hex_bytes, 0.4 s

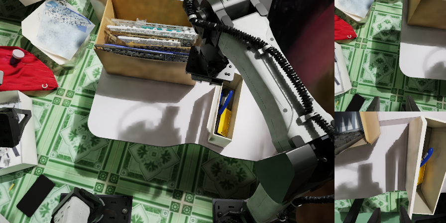R 85 533 263, 1 100 3, 97 0 -24, 21. L -325 469 155, 9 80 59, 100 -6 -7, 29. Camera 729, -2 95 32, 100 2 0

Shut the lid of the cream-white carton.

8647CC8C785386B7EBC55800800800800800800AD8
